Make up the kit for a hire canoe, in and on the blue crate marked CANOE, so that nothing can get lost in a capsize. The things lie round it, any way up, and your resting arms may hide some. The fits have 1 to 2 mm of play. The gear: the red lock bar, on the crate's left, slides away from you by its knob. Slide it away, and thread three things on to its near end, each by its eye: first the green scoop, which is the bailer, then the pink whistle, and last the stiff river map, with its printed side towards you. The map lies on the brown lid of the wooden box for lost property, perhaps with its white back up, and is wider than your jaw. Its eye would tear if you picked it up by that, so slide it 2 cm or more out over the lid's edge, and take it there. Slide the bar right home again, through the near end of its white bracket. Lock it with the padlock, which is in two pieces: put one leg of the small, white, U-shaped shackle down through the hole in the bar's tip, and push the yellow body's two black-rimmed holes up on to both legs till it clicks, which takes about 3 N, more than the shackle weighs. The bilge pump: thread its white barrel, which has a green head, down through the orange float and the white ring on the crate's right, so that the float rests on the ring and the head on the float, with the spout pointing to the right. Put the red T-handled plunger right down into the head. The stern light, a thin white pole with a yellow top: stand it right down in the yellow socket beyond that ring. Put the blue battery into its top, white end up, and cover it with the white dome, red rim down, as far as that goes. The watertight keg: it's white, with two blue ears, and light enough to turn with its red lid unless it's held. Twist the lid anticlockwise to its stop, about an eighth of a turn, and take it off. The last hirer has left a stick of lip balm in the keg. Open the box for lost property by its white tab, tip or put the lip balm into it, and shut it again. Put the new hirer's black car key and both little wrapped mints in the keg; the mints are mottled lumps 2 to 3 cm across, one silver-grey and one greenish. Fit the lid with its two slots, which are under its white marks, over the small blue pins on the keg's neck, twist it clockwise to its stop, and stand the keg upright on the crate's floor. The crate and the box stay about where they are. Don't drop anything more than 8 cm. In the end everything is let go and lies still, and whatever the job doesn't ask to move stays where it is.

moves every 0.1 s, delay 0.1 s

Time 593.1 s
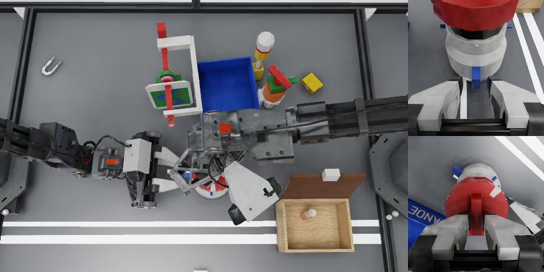C574 R505674284501600500422501438012 L491697285587550497497500400030

L500499499500500500470
L500499499500500500484
L500499499500500500491
L500499499500500500491
L500499499500500500491
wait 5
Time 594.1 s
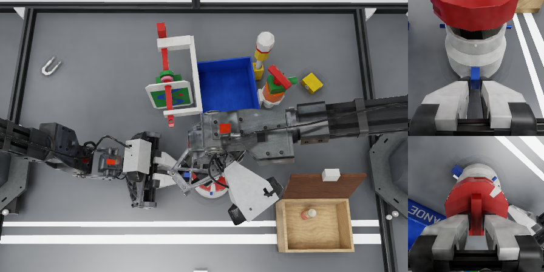C574 R505674284501600500422501438012 L492697285587550497497500400010

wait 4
L500500500
L500500500
hold
hold
R499501500
R500503500
R499505499
R499508499501500501490
R501508499
R502510498
R503512498
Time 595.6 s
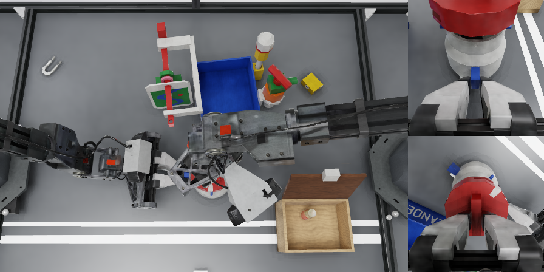C574 R503674284499600501421500438012 L492697285587550497497500400010

R503510499
R503510499
R503510499
R504510499
R504510499
